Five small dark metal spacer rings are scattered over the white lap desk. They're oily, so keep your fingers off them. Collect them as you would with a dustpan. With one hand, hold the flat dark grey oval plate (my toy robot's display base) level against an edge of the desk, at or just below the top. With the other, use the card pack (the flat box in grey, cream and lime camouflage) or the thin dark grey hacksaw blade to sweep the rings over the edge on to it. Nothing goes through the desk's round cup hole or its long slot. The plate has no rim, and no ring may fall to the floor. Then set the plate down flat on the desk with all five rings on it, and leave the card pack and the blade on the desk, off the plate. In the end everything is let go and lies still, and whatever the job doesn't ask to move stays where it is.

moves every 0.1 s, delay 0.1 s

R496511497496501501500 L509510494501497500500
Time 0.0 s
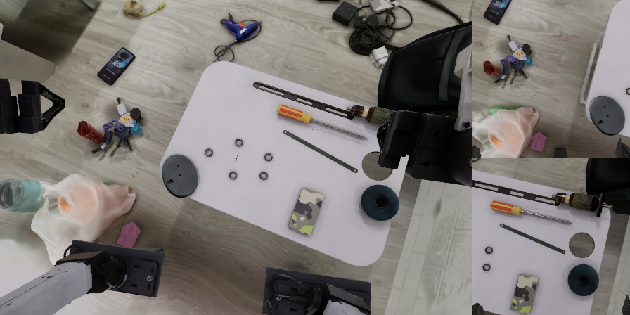C575 R552590280506587548599502484092 L414590298506588546599500487092

R492522494491503501500 L517521488503494500500
R489528492488504502500 L522526482504491500500
R488529491487505501495 L520523479506488500500
R489531490487506501495 L519523480506486500500
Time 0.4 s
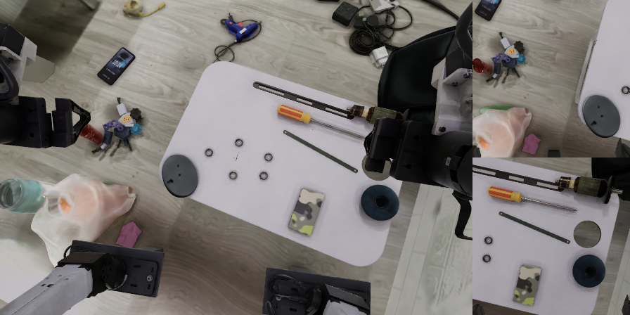C575 R549597278504592540599503483091 L421598295506588548599499488092

R490532490486507501500 L517526481505485500500
R490531490486507502500 L516526483505484500500
R490531491486507502500 L515526484506483500500
R489531490487506502500 L514525485507482500500
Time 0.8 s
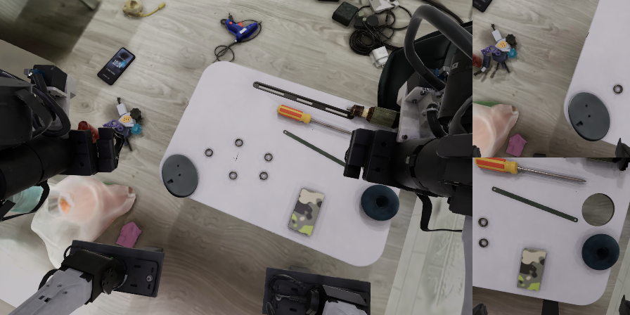C575 R545607275503597525598503479087 L431609288503586551600500495092

R488531490487506502495 L513525485507482501500
R488530491487506502495 L513524486508481501500
R488530492487506502500 L513523488509481500500
R489530492487506502500 L513522489510480500500
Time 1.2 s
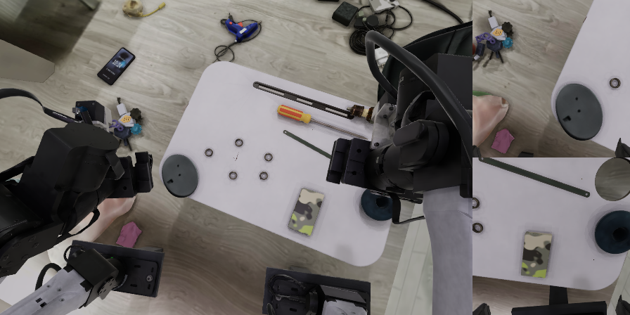C575 R540618272500600510597503474083 L439620281496585553600502504092

R488530492487506502500 L514523490510481500500
R488530493488506502500 L516524490510481500500
R487531494488505502495 L517525491511481499500
R486531494488505503495 L518524491512482498500
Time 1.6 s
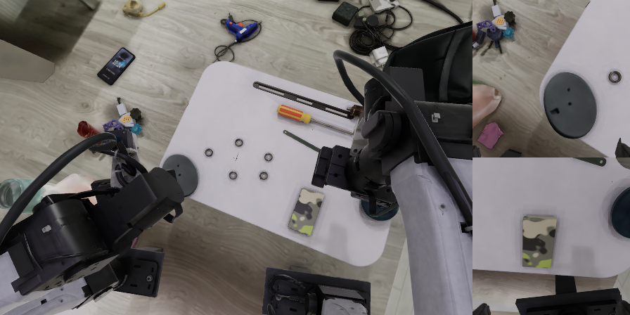C575 R537627269498600495595501470083 L446628275489583555599504514092

R485531494489505504500 L517524491511483498500
R486533494490505504500 L516526493511484498500
R486534495491505504500 L515530495510485498500
R488529495492504504500 L511525497509488498500
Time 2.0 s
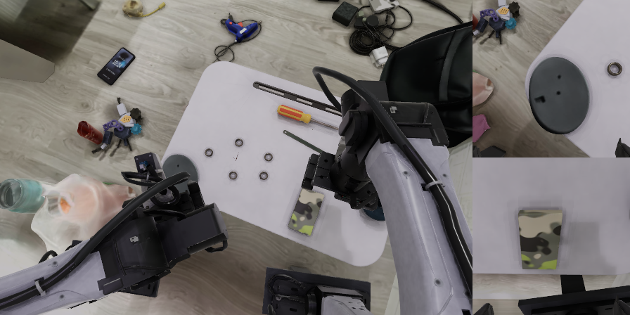C575 R534640266495598481594498466078 L454640270479579558596505528092

R490526497495503503500 L505523502508491498500
R492523499498502503500 L501521506507493498500
R493521499498501502500 L498520507505496500500
R494515498498501502500 L497513506504498501500
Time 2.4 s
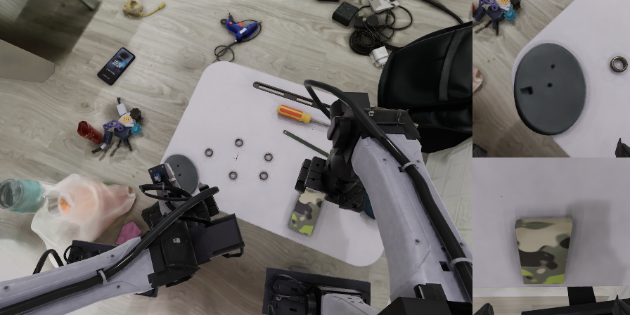C575 R532649265493597476593498463078 L457650269476577560593501536092

R494512499 L496509506504499501500
R495511500 L496508507504499501500
R495511500 L494509508503499502500
R495510500 L494508508503499503500
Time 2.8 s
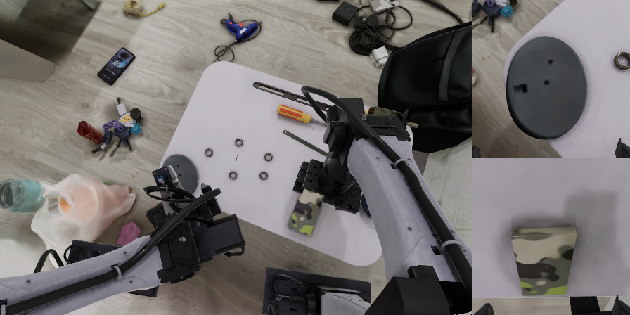C575 R532653265492597475593498463078 L458654269477576560593499537092

R495509500 L493507508502500503500
R495509500 L494506507502500503500
R495509500 L494506507502501504500
R495508500 L494505507502501504500
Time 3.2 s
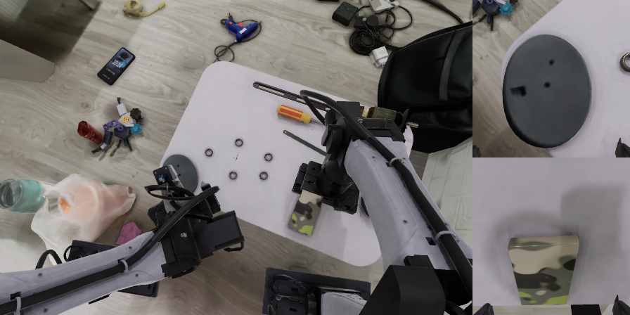C575 R532656264492597475593498463078 L457657271477576560593499538092

R495505500 L494503506502501504500
R496503500 L495500505502500503500
R496502501 L496499505503500503500
R496501501 L496499505503500502500
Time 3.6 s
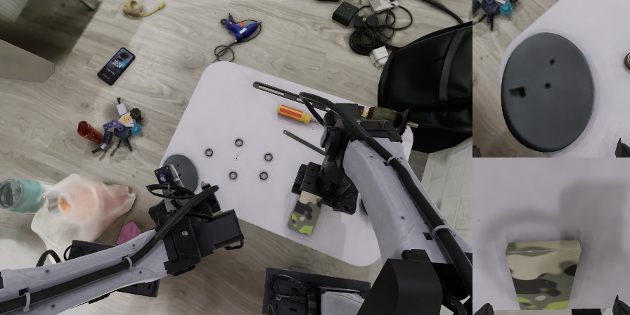C575 R532657264492596475593498463078 L457658271476576560593500537092

R496501501 L496498505503500502500
R496501501 L496498504
R496501501 L498498503
R497501501 L499499502
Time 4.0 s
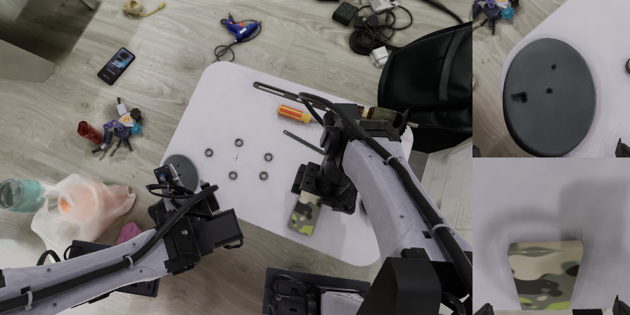C575 R531658264491596475593498463078 L456658272475575562593500537092

hold
hold
hold
hold
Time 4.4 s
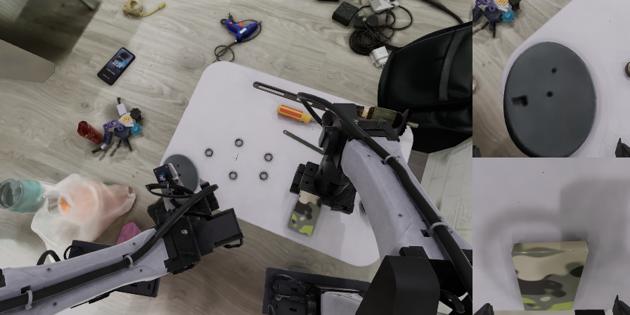C575 R531658265491596475593499462078 L456658272475574562593500537092

R500506501 L497507505
R500511501 L495512511499499500500
R500509499 L493510509
R500509498499501500500 L493510508498500503500
R500509499 L496510508
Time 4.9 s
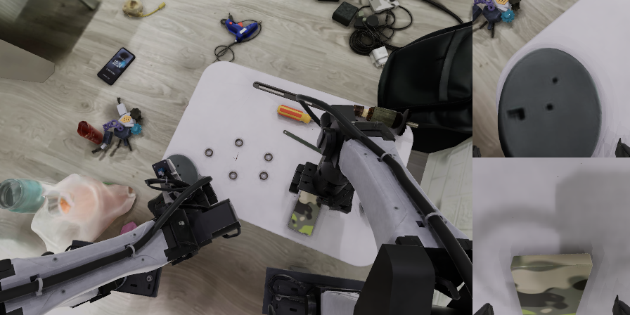C575 R531661265491596475593499462078 L455661276474574562592499539092

R500510498 L495511508
R500507498 L496508505
R500505499499501500500 L496507504498500502500
R500505499 L498506504
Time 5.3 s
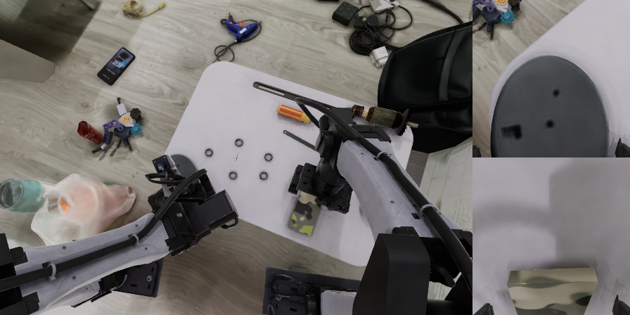C575 R530663265491596475592499462078 L453664279473574562592500540092

R500506499 L498507504
R500506499 L498507504
R500505499 L497507504
R500505499499501500500 L497507503
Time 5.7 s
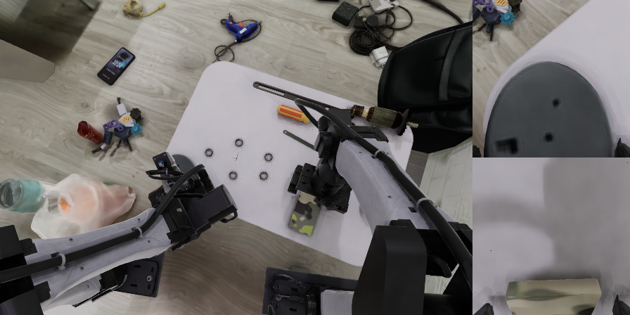C575 R530665265490596475592499461078 L453665281473574562591499541092

R500503499 L498506501
R500502498 L498506500
L498506499
L498506499
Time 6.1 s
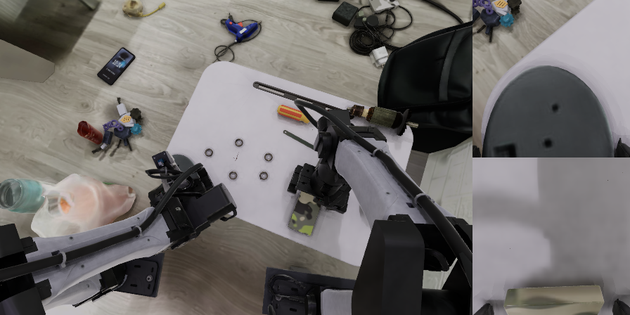C575 R530666265490596475592499461078 L452665281473573563591499541092

L498506500
L498506499
L498506499
L498506499
L498495499
L498484499
L504477492
L516472486500500496500
L523480488502500492500
